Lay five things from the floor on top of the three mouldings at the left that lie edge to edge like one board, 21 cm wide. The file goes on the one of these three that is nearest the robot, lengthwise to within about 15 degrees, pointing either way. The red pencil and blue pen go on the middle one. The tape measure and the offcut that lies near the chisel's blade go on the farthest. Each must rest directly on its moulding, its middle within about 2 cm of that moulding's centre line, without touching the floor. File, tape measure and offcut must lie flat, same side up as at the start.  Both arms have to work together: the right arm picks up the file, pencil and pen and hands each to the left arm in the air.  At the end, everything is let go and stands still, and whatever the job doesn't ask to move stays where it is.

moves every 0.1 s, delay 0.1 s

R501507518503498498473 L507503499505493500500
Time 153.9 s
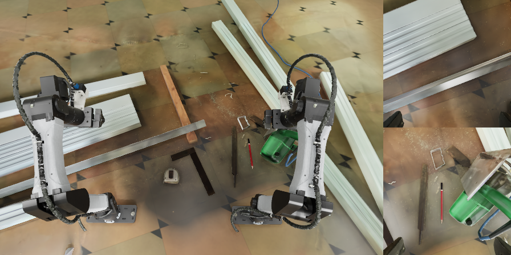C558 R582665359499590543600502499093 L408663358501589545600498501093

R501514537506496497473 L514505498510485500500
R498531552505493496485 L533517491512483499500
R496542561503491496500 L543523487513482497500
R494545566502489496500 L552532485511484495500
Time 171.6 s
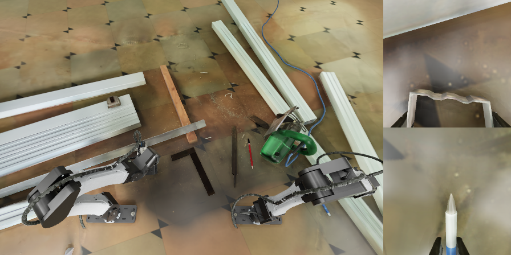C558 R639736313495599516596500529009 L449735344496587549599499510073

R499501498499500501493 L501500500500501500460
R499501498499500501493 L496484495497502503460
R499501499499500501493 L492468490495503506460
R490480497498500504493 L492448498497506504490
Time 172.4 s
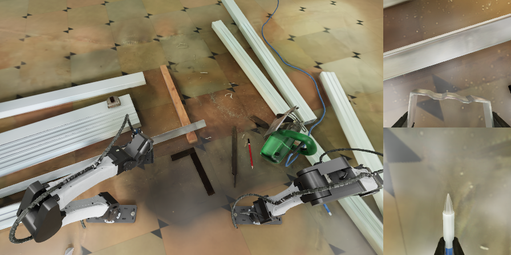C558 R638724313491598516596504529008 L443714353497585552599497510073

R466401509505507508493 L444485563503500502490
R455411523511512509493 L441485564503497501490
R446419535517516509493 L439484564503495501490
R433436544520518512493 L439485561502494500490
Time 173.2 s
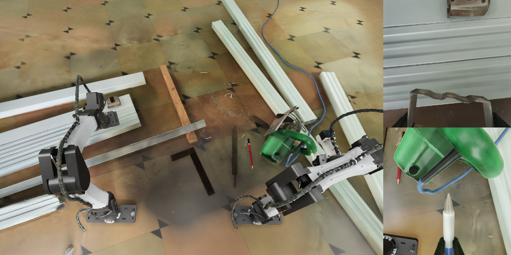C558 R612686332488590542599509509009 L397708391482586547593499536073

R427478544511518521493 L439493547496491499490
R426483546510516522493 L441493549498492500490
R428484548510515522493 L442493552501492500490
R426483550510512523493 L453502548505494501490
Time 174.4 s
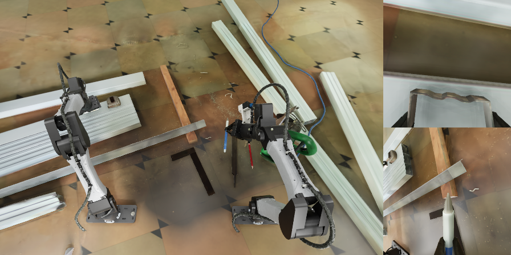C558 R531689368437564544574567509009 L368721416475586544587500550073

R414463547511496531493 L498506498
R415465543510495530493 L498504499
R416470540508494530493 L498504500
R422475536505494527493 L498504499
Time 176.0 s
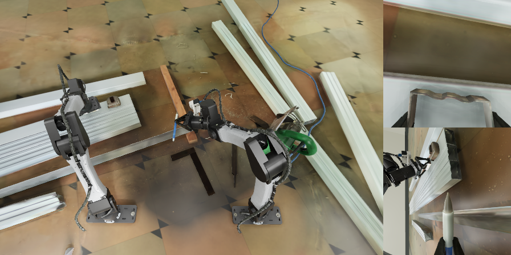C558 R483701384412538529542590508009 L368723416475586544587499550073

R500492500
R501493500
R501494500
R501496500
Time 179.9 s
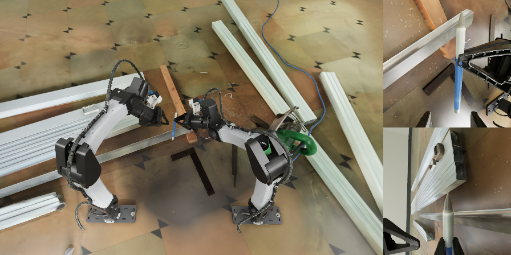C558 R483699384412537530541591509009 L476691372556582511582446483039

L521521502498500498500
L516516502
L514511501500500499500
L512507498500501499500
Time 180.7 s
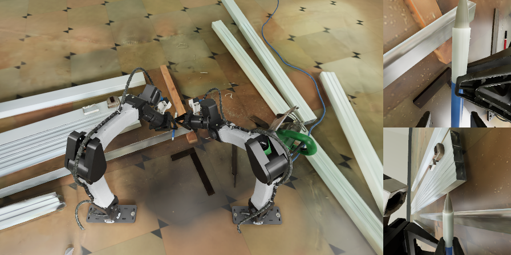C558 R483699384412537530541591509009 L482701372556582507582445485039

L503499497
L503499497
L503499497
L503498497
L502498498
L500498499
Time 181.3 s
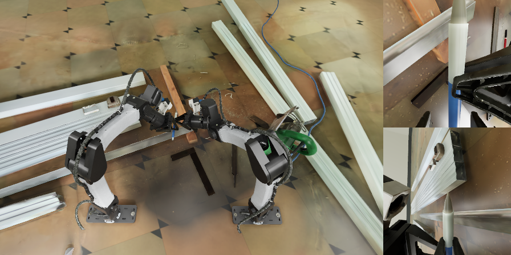C558 R483699384412537530541591509009 L483701372556582506582445485039

L499498500
L499498500
L500497500
L500497501
L500497500
L500497500
L500497500
L500497500
L500497500501500500461
L500497500501500500461
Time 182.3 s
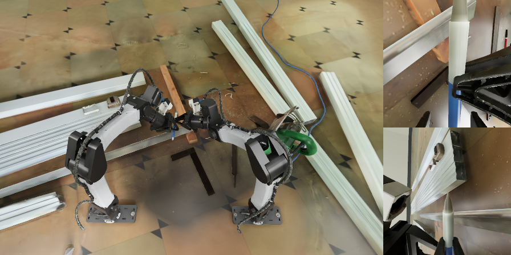C558 R483699384412537530541591509009 L483701371556583507582445485016

L500498500501500499484
L499500501500500500492
L499500501500500500492
L499500500500500500492
R500496498500499500527
R501491496501498500527
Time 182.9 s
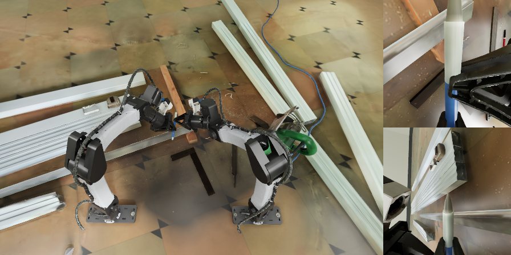C558 R482698384412536530541591510014 L483701371557582507582445485008

R510488491500497498520 L501496501501502500492
R519485486500495497500 L503492501502503499492
R540499478495495488500 L489493502503507500492
R558517471490495479500 L475494503504511501492
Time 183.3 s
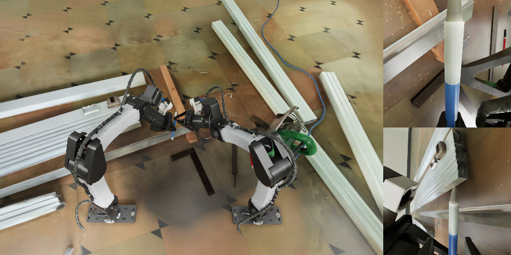C558 R487694382412538529543589512034 L483700371556582507582445483008

R570537469483495468500 L449500504505517506492
R574549469479495461500 L429504505506523511492
R573546477480495459500 L417508506507528515492
R574539483482496459500 L411513506507531518492
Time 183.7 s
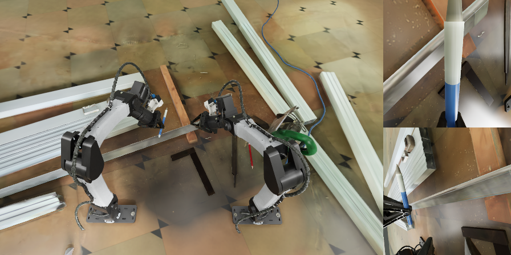C558 R509701378428566523568573504034 L463699375550586507583455468008

R575538488483497460522 L410520508506532520492
R576537490483499460522 L409523509504531521492
R576534491483499460513 L409522511504530521492
R576530493484500460500 L409519513505529520492
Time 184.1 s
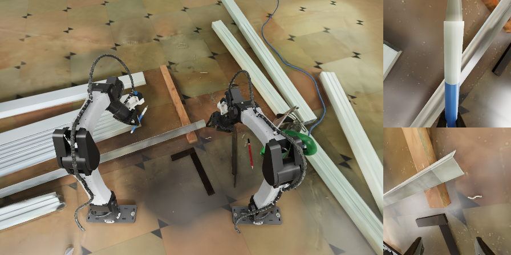C558 R530709380458589516590543497055 L433702381532594506580476445008

R574528496485500462500 L409519513505529520492
R572527498486501464500 L409519515504529519492
R559528502489502471500 L409519516504528519492
R547528506492502477500 L409519517504528519492
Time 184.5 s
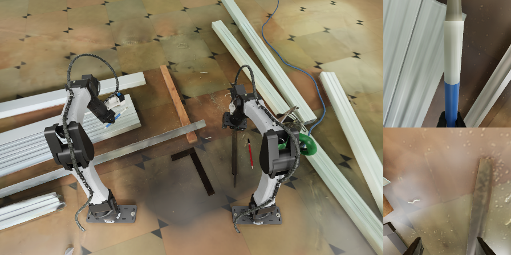C558 R548715382486599510599514493056 L407705385516598509571495430008

R527534499492502487500 L410518516504528519492
R512539494492501495500 L410517518505527519492
R505532489491501498500 L412517518504525518492
R503524484490501499500 L414518517504523516492
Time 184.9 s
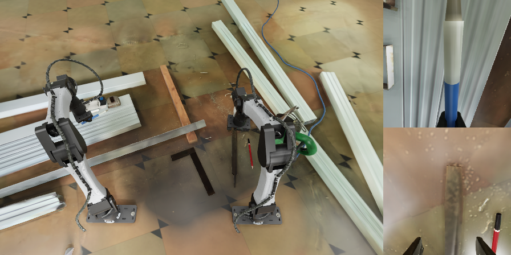C558 R556724383499600506600502492056 L374708389496599514551514415008

R503514488492501499500 L432524509500515510492
R503509489493501500500 L449530500497507503492
R503509490493501500500 L474526498496503500492
R503509490494501499500 L489520500497502498492
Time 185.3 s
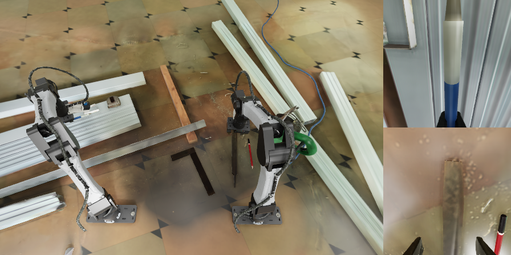C558 R556726382499600504600502492056 L355713389489598516542519411009

R503509490494501499500 L498513502498502498492
R503509490494501499500 L500512502498501498492
R502508491494501500500 L501512502498501498492
R502507492495501500500 L501512502498501497492
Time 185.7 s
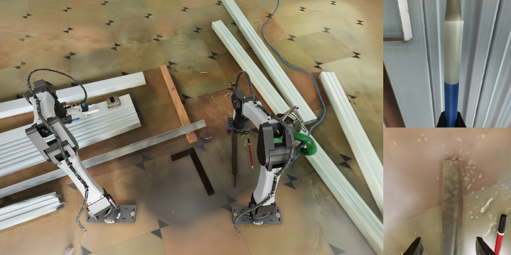C558 R556727382499600503600501492056 L354713389488598516541519411008

R501504494496501500500 L500511501498501497492
R501501496 L501508501
L502504499
L502500500
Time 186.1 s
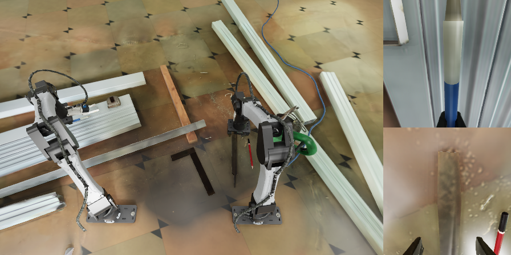C558 R557728380500600499600500491056 L354716390489598514540517410009

L502499500
hold
hold
hold
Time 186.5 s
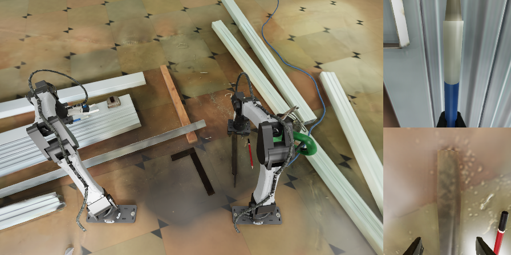C558 R557728380500600499600500491056 L354716390491598515540517410009

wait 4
R499507507502499500500 L497503502502499502492
R499514513504499500500 L495507506503499502492
R499520512503499500500 L496513504503499502492
R499522508 L497515502502499501492
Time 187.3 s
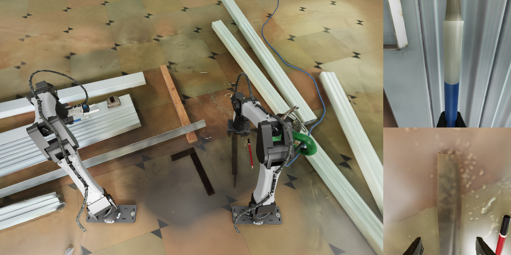C558 R557731381500600500600500491056 L354717391490598516540518410009

R500520500500499500500 L500517498500499500492
R500517496499499500500 L501513496499500500492
R500511497 L501509498
R500506499 L501506498
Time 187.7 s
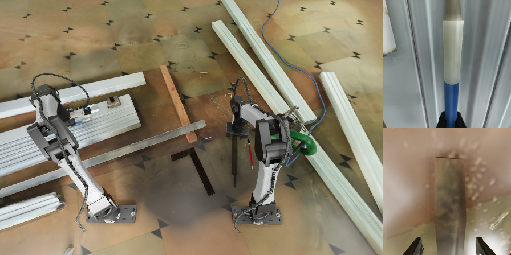C558 R557736380500600498600500491056 L354722390491599514541517410009

R500503501 L500503499
R500502501 L500503499
R500502501 L501503498
R500502500 L501503498
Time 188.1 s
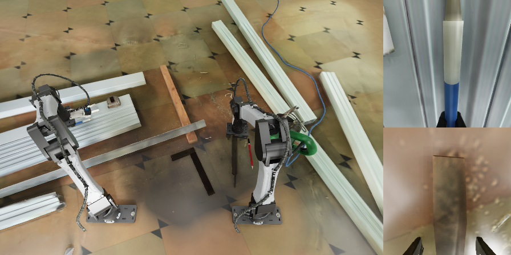C558 R557736381500600498600500491056 L354722390491599514541517410009

L500502499
hold
L499498501
L500498500
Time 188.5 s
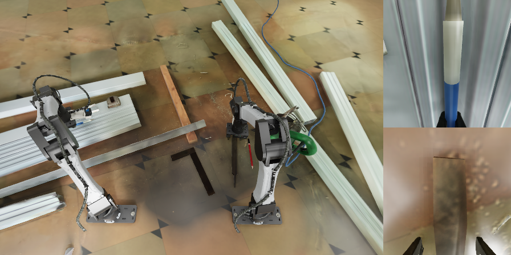C558 R557737381500600499600500491056 L355723390491599514541517410009

L500498500
L500497499
L500497500
L500497500
R500501500500499500460 L500491500500500501525
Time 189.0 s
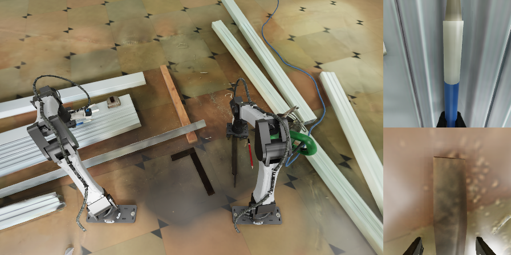C558 R557737381500600499600500491056 L355723390491599514541517410009

R500501500500500500460 L500485500500500501525
R500502499499500500462 L502469498501499500520
R500502499499500500474 L504453496
R500502499499500500473 L511445500505496499500
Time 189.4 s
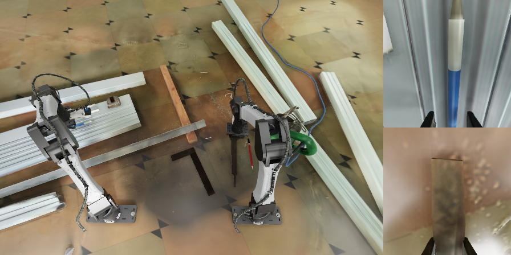C558 R557737381499600499600501492028 L354718390491598515541517410032

R500502499499500500473 L518444504509494498500
R500482497499502500490 L543463500511491492500
R500463495499504500490 L565482495512490487500
R490450499501514501490 L586494487510490483500
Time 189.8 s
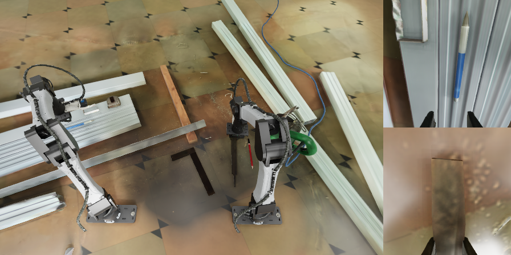C558 R557736380499600498600500492028 L363705387492597522547523415032

R480439503503523502490 L591493488511489483500
R458440509507533503490 L589489490512488483523
R439445509507540504490 L587487489512486483523
R427446506508541505490 L585487489511486483512
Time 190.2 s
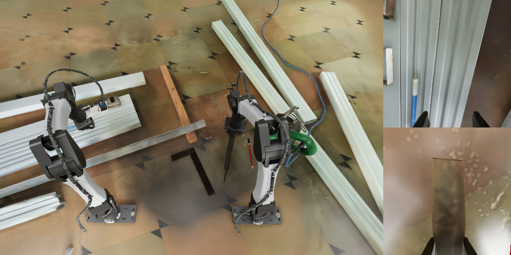C558 R548726382499600499595501469028 L393703380504596528556521420054

R425446505508542505490 L585488488510485483500
R429449504507538505490 L584488489510484483500
R432453504506535505490 L583488489510483483500
R441460505506526505490 L582487491511483483500
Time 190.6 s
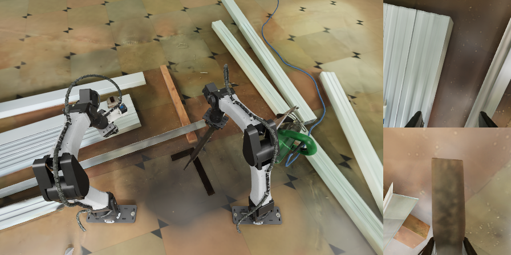C558 R525714384495600508583508444028 L418701374512592536564521426055

R449464506507518504490 L580486492511482483500
R470476503505509502490 L579485493512482483500
R487487501503502501490 L578484495512481483500
R498490499 L582480497513483483500
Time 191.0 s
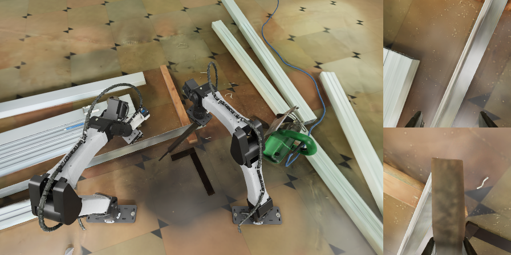C558 R509709384493599512574513435028 L450697366523585547572517433055

R500489501 L586477500513484482500
R500489501 L583478498512489483500
R500489501 L580481496511492485500
R499488501 L561499502508497490500
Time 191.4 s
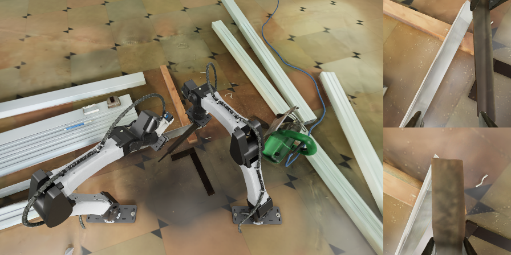C558 R509709384494599511575512434028 L478694359533578553575513435055

R499488502503500501490 L545514508506500494500
R499488502503500501490 L526523514503500497500
R499488502503500501490 L515528515502500499500
R498488502503500501490 L510523514502499500500
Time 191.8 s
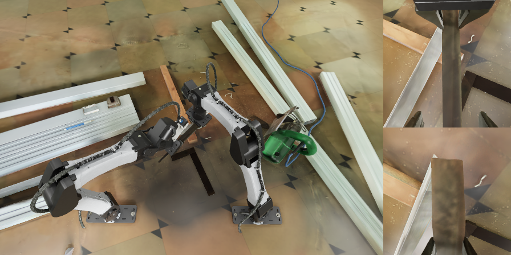C558 R509709384495599511575511434028 L487701360535577553574512433055

R498489502503500501490 L509518513502500499500
R498491502 L507514512501499500500
R500494501 L504514510
R500495500 L503511508
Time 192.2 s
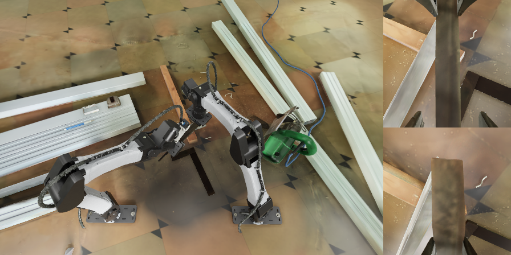C558 R509707385494599513575512434028 L488705361534578553574513434055

R500496500 L503507507
R500496500 L504504507
R500496500 L505503507
R500496500 L505503507
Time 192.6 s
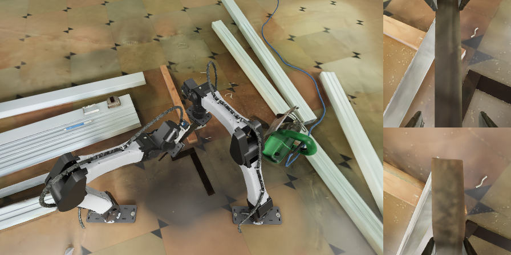C558 R509707385494599513575513434028 L488706361534578553574513434055

R500497500 L504503507
L503503506
L502501504
L501500502
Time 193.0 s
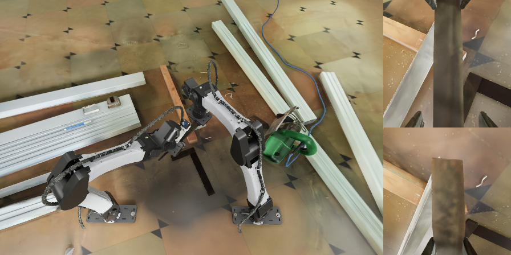C558 R509706385494599514574514435028 L489707362535577554574513434055

hold
hold
hold
hold
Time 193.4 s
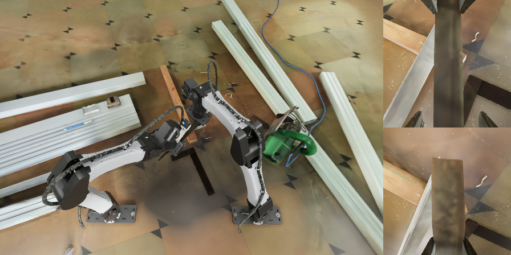C558 R509706385494599514574514435028 L489707363535576554574513434055

L500503501
L500504502
L499504502
L498504502
L498502501
hold
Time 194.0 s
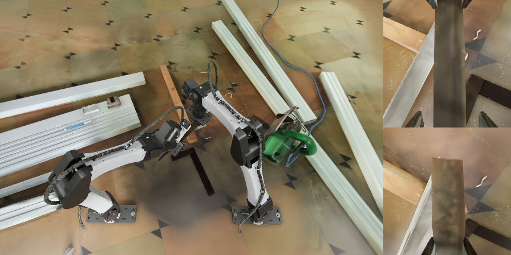C558 R509706385494599514574514435028 L489709363534577554574513434055

hold
hold
L500499500500500500460
L500499500499500500460
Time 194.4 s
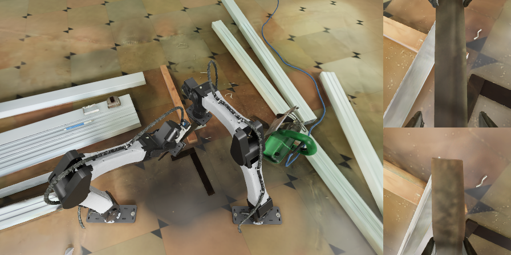C558 R509706385494599514574514435028 L489709363534577554574513434037

L500499500499500500463
L500500500499500500474
L500500500499500500474
L500500500499500500474
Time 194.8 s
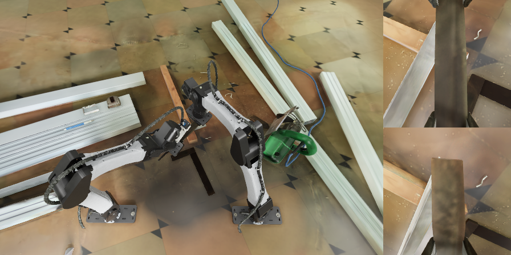C558 R509706385494599514574514435028 L489709363534577554574513434027

R500497499500500500527
R501492497499500500527
R503476495501499500524
R505460493503498501500 L504493502
R511461497508493499500 L509484502505503495490
